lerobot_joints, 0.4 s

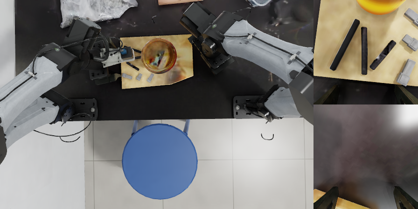R joints 46 90 48 -49 -1 101, 164 -136 17, -2 -1 -100, -81 -58 2, 84. L joints -32 67 25 -30 20 46, 144 149 15, 5 -45 -89, -99 -13 1, 83. Camera 6 -18 874, 1 5 -100, -2 -100 -5
{"right_j1.pos": 46.3, "right_j2.pos": 90.0, "right_j3.pos": 48.3, "right_j4.pos": -49.2, "right_j5.pos": -0.5, "right_j6.pos": 100.9, "right_grip.pos": 91, "left_j1.pos": -32.4, "left_j2.pos": 66.8, "left_j3.pos": 24.6, "left_j4.pos": -29.9, "left_j5.pos": 20.5, "left_j6.pos": 46.5, "left_grip.pos": 90}

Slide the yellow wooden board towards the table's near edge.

{"right_j1.pos": 45.8, "right_j2.pos": 91.3, "right_j3.pos": 49.2, "right_j4.pos": -48.9, "right_j5.pos": -0.3, "right_j6.pos": 100.5, "right_grip.pos": 90, "left_j1.pos": -49.1, "left_j2.pos": 62.3, "left_j3.pos": 24.6, "left_j4.pos": -31.6, "left_j5.pos": 3.3, "left_j6.pos": 7.8, "left_grip.pos": 90}
